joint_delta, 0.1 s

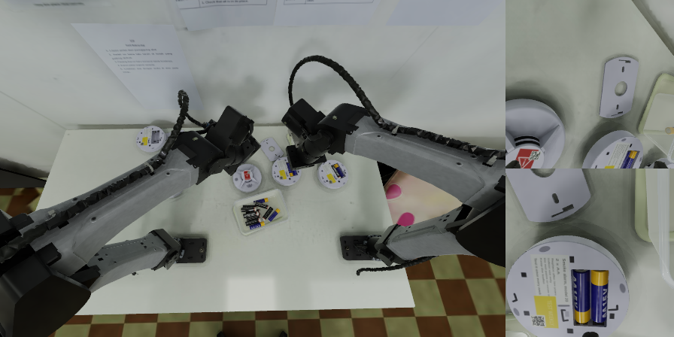R joints 42 102 76 -58 -1 30, 253 -73 88, 7 9 -99, 21 -97 -7, 0. L joints -39 83 56 -32 -1 -78, 276 87 118, 40 -31 -86, 53 -69 49, 79. Camera 45 73 627, 34 -1 -94, -1 -100 1

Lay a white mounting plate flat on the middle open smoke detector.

R500511543464503485500 L529540570400411442501
